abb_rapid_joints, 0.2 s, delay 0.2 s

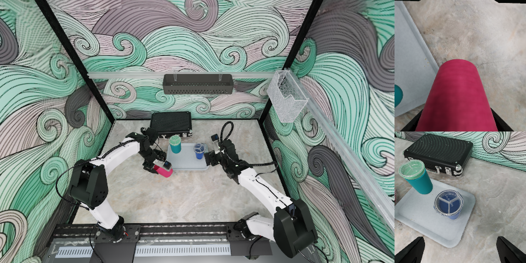R joints 24 71 45 -10 0 0, 342 -148 182, 74 33 -58, 41 -91 0, 88. L joints -22 100 77 -62 18 97, 292 129 113, -5 -32 -94, -87 48 -12, 74. Camera -122 -56 898, 64 -2 -77, -1 -100 1
T_ROB_R: MoveAbsJ [24.2,71.4,44.7,-9.6,-0.1,0.1], vmax, fine, tool0;
T_ROB_R: g_MoveTo 88.5;
T_ROB_L: MoveAbsJ [-21.5,100.3,77.1,-62.1,18.5,97.2], vmax, fine, tool0;
T_ROB_L: g_MoveTo 73.8;

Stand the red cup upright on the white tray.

T_ROB_R: g_MoveTo 89.2;
T_ROB_L: MoveAbsJ [-30.1,101.9,82.1,-62.7,1.8,100.4], vmax, fine, tool0;
T_ROB_L: g_MoveTo 63.1;
